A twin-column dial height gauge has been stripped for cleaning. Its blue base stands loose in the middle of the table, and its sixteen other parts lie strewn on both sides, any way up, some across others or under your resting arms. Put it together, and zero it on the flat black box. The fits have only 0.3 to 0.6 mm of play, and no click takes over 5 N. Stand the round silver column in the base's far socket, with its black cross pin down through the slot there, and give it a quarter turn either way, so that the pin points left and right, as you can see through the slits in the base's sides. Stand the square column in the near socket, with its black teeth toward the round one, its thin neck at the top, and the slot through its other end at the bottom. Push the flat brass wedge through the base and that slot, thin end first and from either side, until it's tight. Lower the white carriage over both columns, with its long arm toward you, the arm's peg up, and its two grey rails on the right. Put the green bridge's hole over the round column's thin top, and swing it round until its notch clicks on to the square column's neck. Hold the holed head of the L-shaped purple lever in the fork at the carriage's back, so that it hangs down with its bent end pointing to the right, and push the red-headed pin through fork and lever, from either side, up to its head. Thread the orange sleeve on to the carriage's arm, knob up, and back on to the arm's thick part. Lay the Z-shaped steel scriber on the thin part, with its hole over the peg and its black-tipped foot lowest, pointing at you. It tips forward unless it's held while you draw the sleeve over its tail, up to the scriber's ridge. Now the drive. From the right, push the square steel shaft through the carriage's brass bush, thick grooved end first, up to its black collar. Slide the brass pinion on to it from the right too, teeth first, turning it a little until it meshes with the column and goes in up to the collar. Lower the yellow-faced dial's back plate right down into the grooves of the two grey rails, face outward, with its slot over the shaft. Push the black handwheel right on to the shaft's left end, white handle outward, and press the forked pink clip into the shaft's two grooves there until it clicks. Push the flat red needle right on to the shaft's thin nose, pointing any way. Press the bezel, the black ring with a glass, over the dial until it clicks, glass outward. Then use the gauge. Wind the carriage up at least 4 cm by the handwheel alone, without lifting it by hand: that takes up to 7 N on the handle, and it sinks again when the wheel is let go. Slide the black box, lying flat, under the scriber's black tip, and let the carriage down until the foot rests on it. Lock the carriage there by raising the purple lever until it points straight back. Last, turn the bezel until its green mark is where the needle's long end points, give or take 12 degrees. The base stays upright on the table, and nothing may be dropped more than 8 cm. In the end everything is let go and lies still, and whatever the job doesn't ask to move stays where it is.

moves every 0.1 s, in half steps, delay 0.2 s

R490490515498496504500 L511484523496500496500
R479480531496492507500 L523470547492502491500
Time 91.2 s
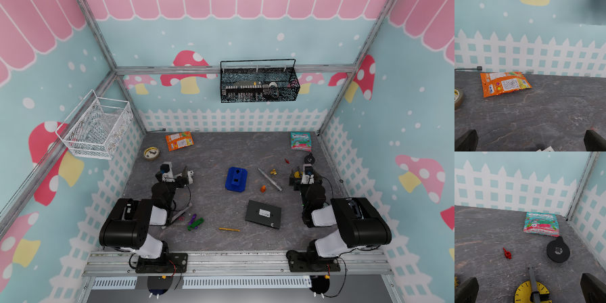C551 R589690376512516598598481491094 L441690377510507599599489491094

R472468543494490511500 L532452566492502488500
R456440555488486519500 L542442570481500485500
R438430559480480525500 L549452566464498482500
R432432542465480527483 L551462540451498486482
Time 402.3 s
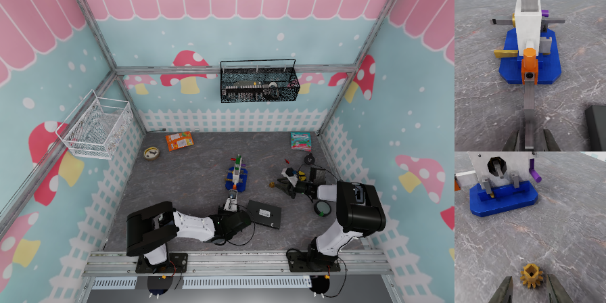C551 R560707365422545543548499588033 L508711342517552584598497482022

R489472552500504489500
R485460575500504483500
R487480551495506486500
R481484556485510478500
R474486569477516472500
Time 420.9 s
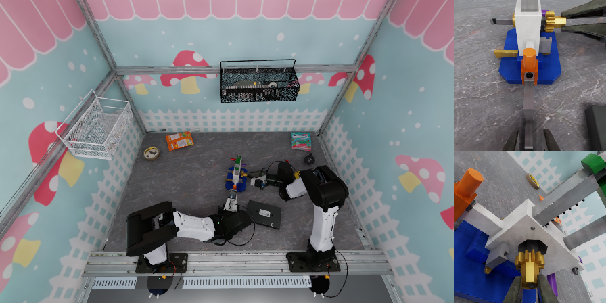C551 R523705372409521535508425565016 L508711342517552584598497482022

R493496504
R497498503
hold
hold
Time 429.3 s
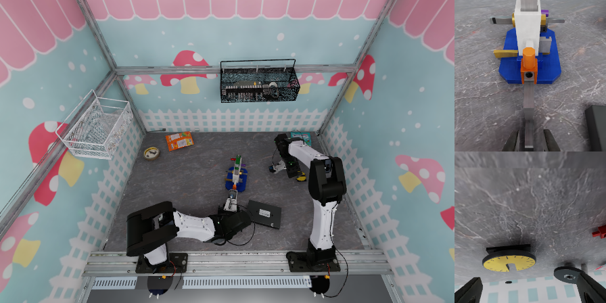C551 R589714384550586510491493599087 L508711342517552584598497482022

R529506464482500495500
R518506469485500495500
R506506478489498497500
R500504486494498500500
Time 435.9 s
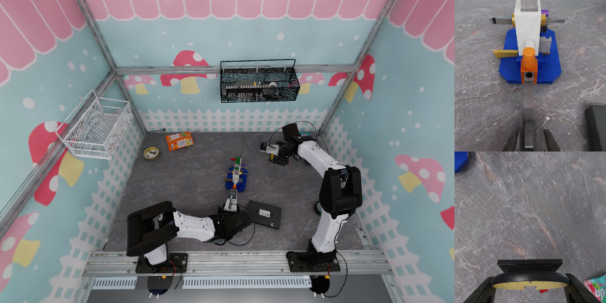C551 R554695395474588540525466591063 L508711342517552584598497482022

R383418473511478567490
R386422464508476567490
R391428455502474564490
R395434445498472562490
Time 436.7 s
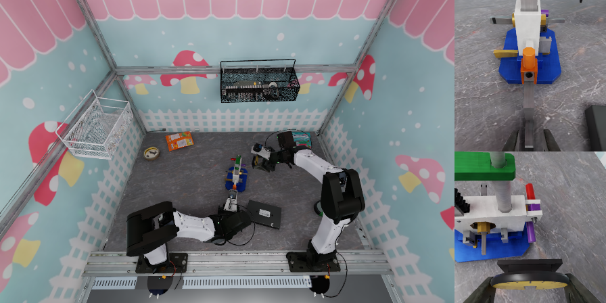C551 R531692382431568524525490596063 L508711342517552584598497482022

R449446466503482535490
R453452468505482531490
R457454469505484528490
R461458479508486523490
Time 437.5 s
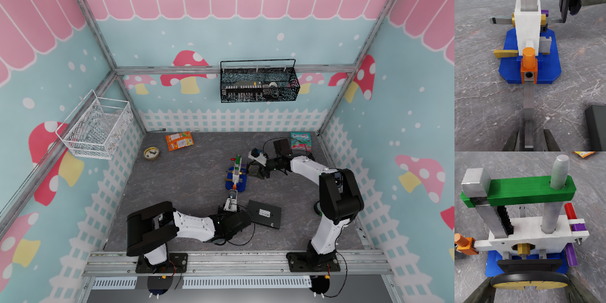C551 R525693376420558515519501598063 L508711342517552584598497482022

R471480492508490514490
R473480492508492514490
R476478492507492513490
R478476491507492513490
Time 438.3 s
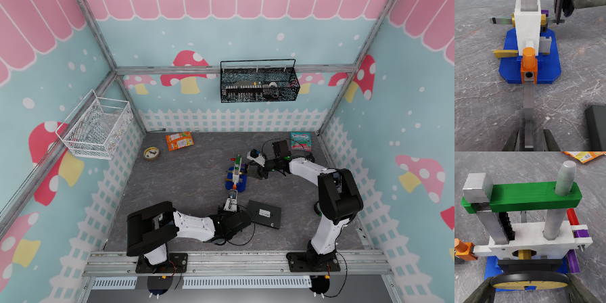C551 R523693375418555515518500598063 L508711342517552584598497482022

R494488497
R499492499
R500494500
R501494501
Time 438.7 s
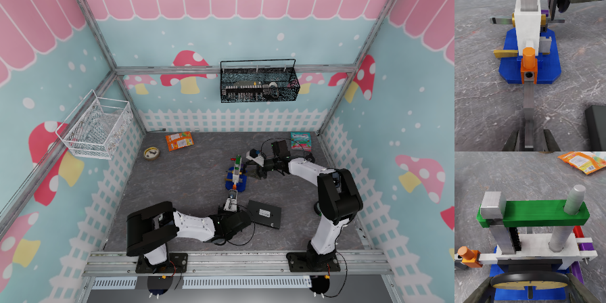C551 R521691374416552513515499599063 L508711342517552584598497482022

R501496501
R501496501
R501496501
R501496501
R501496501
R501496501
R501496501
R501496501
hold
R499502501
R499510501
R499516501
R499522501
R499526501
R497534500
R497538500
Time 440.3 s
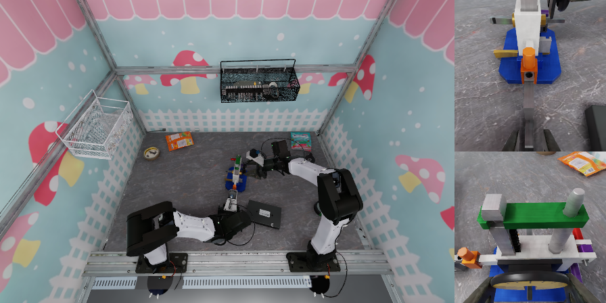C551 R521691374415552514515498599063 L508711342517552584598497482022

R497542500
R497540500
R497538500
R497538500
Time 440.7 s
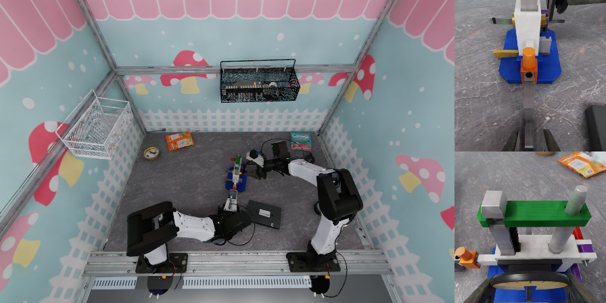C551 R521692374415551515515496599063 L508711342517552584598497482022

R499540499496500496490
R500536497496500496490
R501520499
R501506501
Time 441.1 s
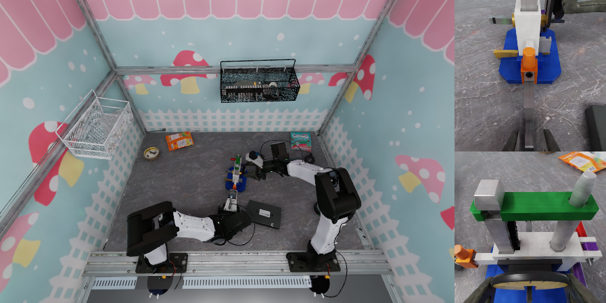C551 R520696374416552514515499599063 L508711342517552584598497482022

hold
hold
hold
hold
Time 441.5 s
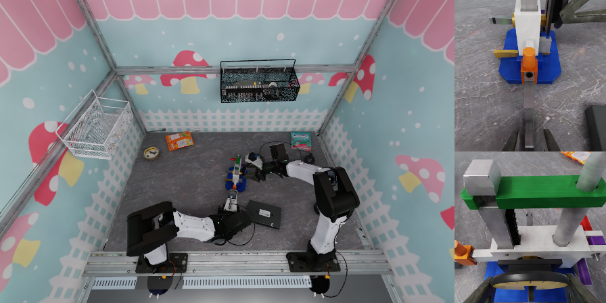C551 R520697374416552514515498599063 L508711342517552584598497482022

R500500500
hold
R500502500
R500504500499500501490
R500504500
R500506500
R500506500
R500508500
R501506499
R501506499
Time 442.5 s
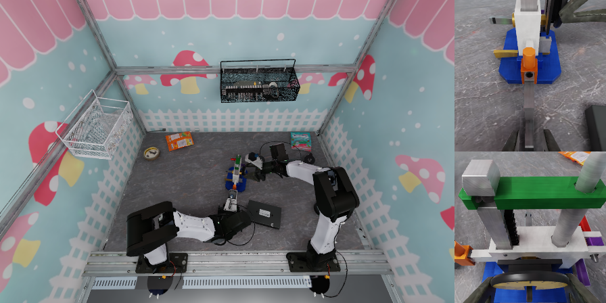C551 R520697375416552514515498599063 L508711342517552584598497482022

R501504499
R501504499
R500504497
hold
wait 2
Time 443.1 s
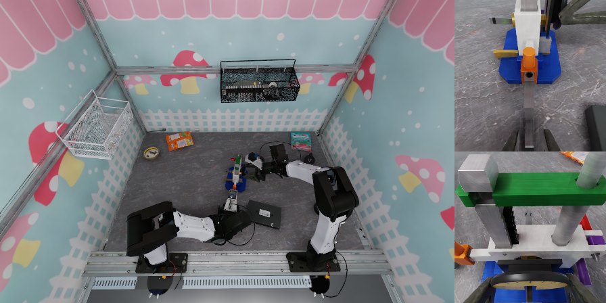C551 R520698374416553514515498599063 L508711342517552584598497482022

R500500500
R500502500497500500490
R501504501
R503506503
R503502503
hold
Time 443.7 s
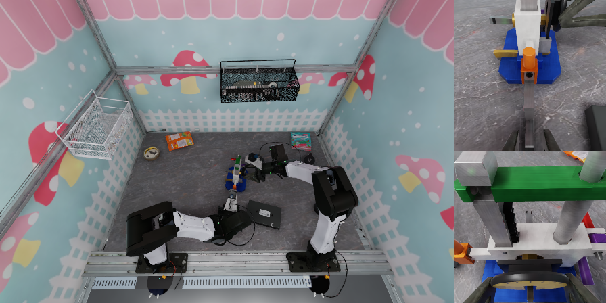C551 R520698374416553513515499599063 L508711342517552584598497482022

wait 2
R500506500
R500510500
R500510500
R500508500
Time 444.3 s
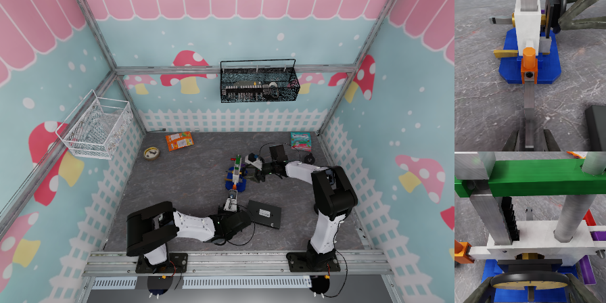C551 R520700374416553513515500599063 L508711342517552584598497482022

R500508500504500502490
R500510500
R500512500
R501512501
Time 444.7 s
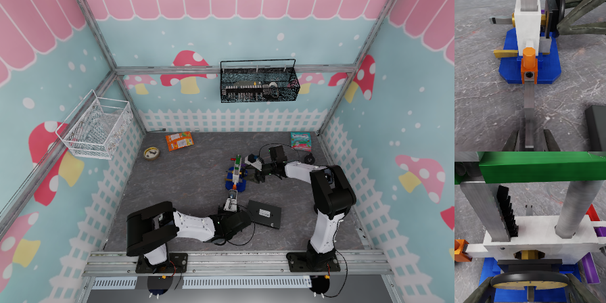C551 R520701374416553513515500599063 L508711342517552584598497482022

R501508501
hold
hold
hold
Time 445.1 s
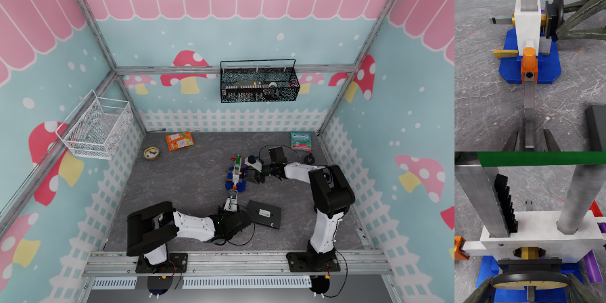C551 R520703374416553513515499599063 L508711342517552584598497482022

R500500503
R500498503
R500498503500500500522
R500498503500500500522
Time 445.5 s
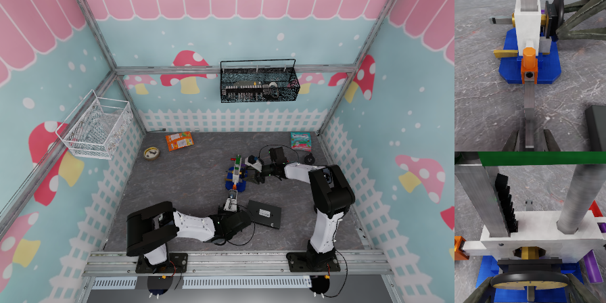C551 R520703374416552513515499599063 L508711342517552584598497482022

R500498503500500500517
R500494503
R500494503
R500494503
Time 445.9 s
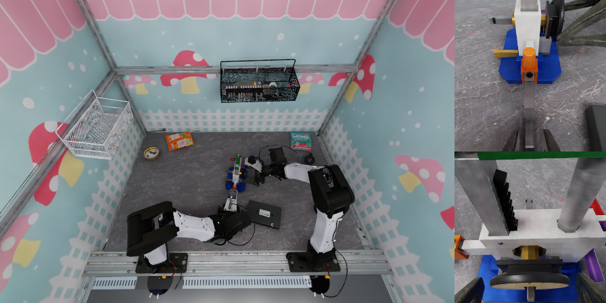C551 R520703374416552513515500599084 L508711342517552584598497482022

R524482502500502500500
R550470500499504499500
R562470510495512494500
R560466520493516493500
R553468530490522490500
R556476535488528487500
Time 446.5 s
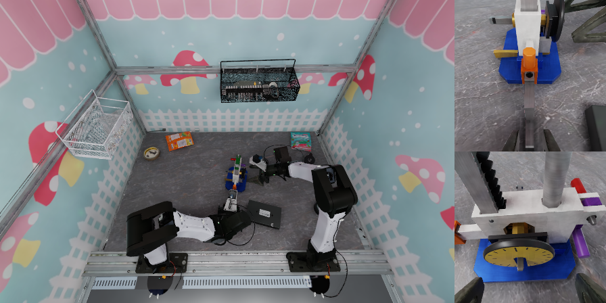C551 R529703377417554515520504598084 L508711342517552584598497482022

R567486541482536481500
R575492547478544480500
R579494549478548480500
R581498548475550480500
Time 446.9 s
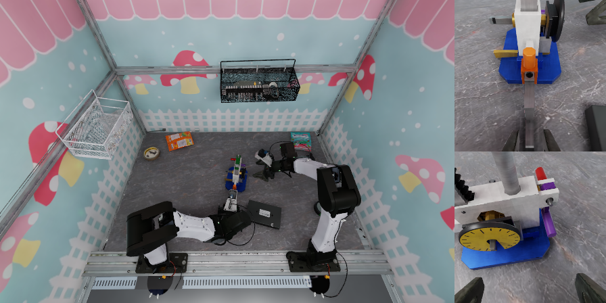C551 R536701384423560522534508594084 L508711342517552584598497482022

R584502542474550481500
R584504542474552481500
R588510538474552481500
R590516534471554481500
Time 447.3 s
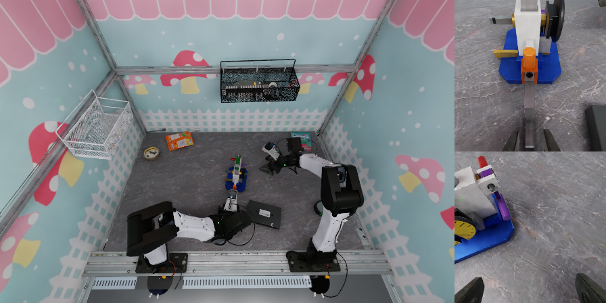C551 R547701392434568532554513583084 L508711342517552584598497482022

R593518531471554481500
R593520528472554482500
R594518524472554482500
R597516521474556484500
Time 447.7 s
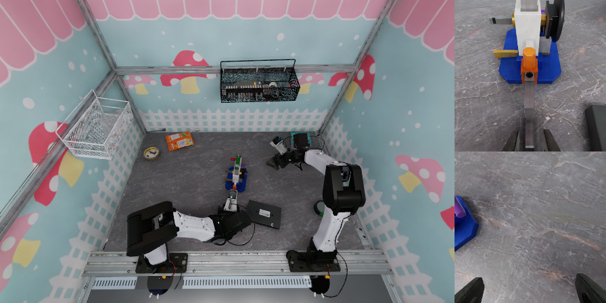C551 R558701399446575538571516568084 L508711342517552584598497482022

R598514520476556484500
R600512515476558484500
R602512511478558482500
R603510510478558482500
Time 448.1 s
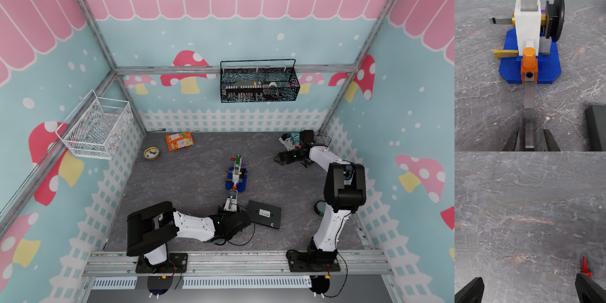C551 R573703405463583542588517544084 L508711342517552584598497482022

R605508506479558484500
R605506503479558484500
R606506499482558484500
R605506494482558484500
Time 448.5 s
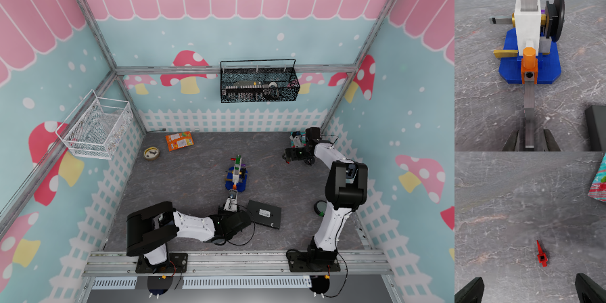C551 R587703408479588543597514518084 L508711342517552584598497482022

R602508492484556483500
R592506490485550484500
R581506490488544484500
R567508489490536487500
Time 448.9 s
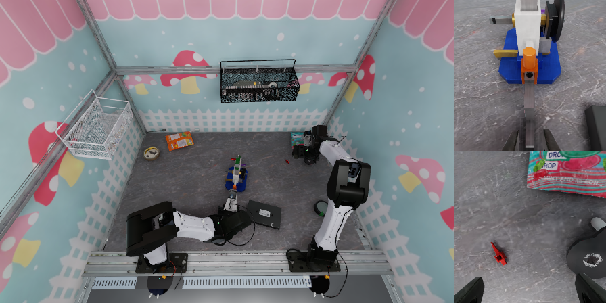C551 R599704409493591541599510496084 L508711342517552584598497482022

R557510493492530488500
R547510494493526490500
R541510497493522490500
R537506495495520491500
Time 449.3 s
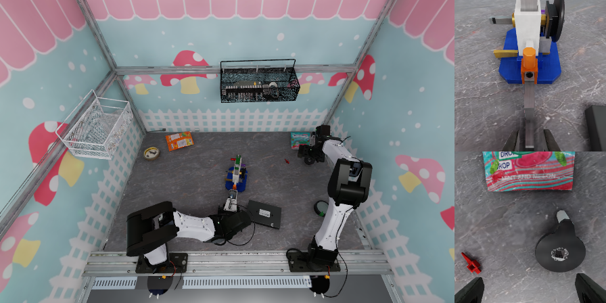C551 R608706409502592538598506480084 L508711342517552584598497482022

R535504497496518490500
R537504495496518490500
R538504497496516490500
R533504497497514491500
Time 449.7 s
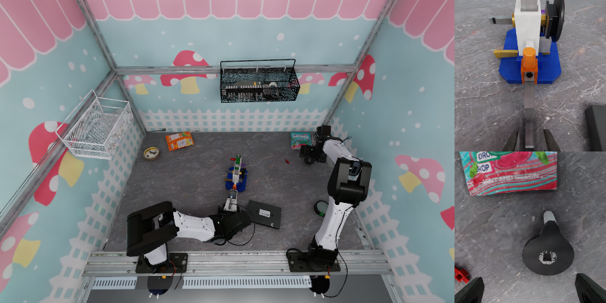C551 R611707409506593536596505474084 L508711342517552584598497482022

R526500498497512491500
R520498498497510491500
R517498498497508491500
R517498498497506494500
